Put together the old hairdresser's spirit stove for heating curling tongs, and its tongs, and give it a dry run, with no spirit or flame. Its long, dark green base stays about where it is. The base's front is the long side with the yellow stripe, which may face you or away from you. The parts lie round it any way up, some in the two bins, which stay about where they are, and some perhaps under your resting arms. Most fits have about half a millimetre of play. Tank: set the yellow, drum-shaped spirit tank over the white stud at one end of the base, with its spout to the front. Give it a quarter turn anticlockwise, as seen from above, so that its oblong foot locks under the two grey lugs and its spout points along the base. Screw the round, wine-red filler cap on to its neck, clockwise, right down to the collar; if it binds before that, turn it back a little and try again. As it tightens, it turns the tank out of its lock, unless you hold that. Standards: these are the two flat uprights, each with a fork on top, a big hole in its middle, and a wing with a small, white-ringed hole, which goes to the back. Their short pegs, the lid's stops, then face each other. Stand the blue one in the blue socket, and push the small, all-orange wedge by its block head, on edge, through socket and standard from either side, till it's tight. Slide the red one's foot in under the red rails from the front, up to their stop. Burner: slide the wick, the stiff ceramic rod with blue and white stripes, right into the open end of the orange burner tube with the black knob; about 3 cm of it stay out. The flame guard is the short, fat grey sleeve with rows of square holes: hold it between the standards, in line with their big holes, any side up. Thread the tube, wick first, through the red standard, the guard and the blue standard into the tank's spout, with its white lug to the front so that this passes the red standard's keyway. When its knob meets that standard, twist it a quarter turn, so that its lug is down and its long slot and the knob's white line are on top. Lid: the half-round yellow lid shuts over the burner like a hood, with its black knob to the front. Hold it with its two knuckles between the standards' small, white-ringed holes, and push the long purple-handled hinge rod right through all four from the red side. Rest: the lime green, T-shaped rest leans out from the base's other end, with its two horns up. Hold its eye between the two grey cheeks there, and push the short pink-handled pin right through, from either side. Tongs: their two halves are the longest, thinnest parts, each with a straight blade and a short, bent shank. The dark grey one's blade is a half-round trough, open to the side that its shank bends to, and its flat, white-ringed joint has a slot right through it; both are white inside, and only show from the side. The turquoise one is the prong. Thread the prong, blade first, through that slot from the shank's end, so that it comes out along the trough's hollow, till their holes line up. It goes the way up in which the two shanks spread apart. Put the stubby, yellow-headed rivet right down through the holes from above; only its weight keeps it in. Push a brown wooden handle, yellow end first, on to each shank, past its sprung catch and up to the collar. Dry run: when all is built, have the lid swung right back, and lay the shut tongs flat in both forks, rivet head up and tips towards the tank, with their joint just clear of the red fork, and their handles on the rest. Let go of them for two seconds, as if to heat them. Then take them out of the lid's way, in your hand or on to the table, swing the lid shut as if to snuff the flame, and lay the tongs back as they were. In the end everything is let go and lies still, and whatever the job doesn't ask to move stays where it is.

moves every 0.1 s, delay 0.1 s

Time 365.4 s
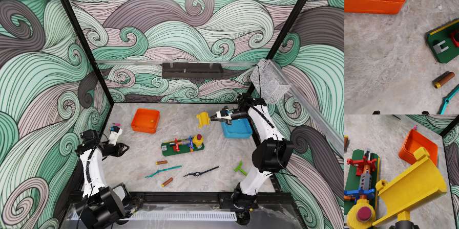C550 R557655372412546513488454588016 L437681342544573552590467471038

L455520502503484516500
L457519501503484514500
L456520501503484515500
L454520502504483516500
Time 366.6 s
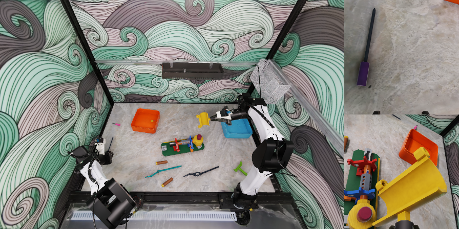C550 R557655372412546513489454588016 L409700340503576565599488509038

L470509502502489511500
L474505502502490510500
L476504502502491509500
L478505501501491509500
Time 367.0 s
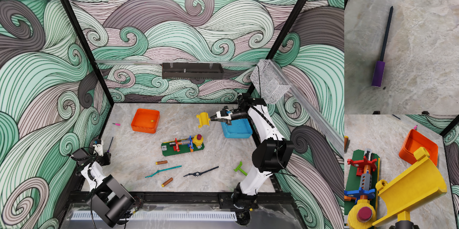C550 R557655372412546513489454588016 L404703341496575566599491515038

L479506500501491508500
L480506499501492508500
L479505499501492508500
L481503500501493508500
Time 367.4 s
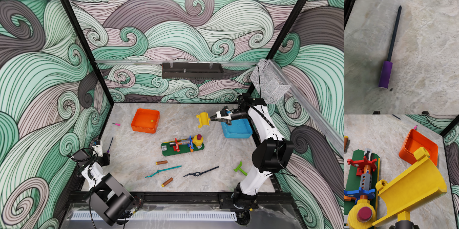C550 R557655372412546513489454588016 L402705341493574567598493518038

L484501500501494507500
L486500500500494507500
L487500499500494506500
L487500499500494506500
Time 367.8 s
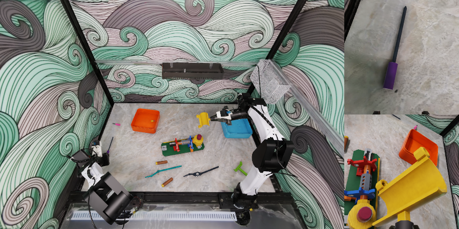C550 R557655372412546513489454588016 L401706341491574567598494519038

L488500499500494506500
L489499500500495505500
L492498501501497505500
L494496502501499504500
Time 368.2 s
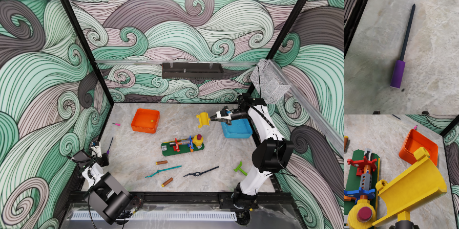C550 R557655372412546513489454588016 L399707340487574566597497523038

L498497501
L500498501
hold
hold
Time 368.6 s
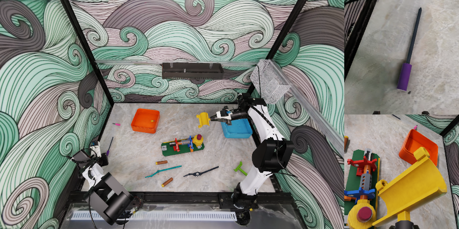C550 R557655372412546513489454588016 L397706340483573566597500525038

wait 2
L502500501
L503500501
L503505504
L503510507
L502520512
L499528516
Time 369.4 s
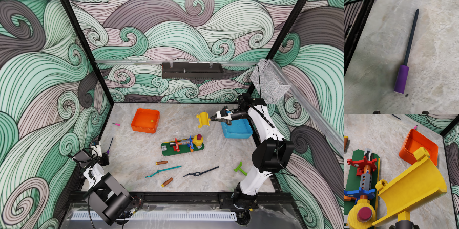C550 R557655372412546513489454588016 L398708342484573566597500523038

L496527518
L492520518
L487507521504499504500
L485500522505499505500
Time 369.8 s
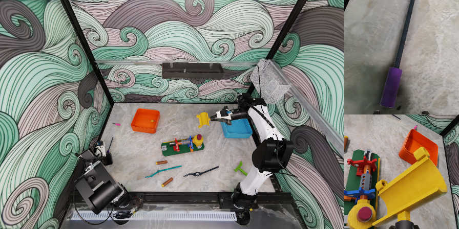C550 R557655372412546513489454588016 L399717346487575564597497523038

L486497519504499504500
L488497517504499504500
L488497516503499503500
L491498513502499502500
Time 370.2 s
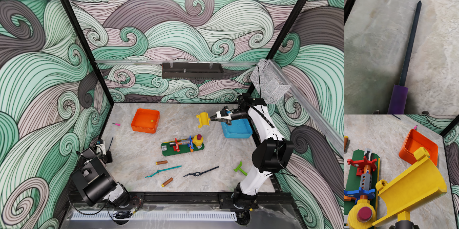C550 R557655372412546513489454588016 L397719350485574566597499523038

L493498510
L494497509502499502500
L495500505
L497503502500499500500
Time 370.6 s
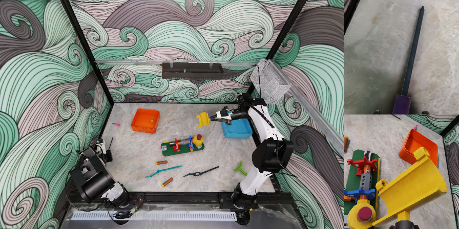C550 R557655372412546513489454588016 L396719351484573567597500524038

L499505499
L501507496498499499500
L501507496
L500506497
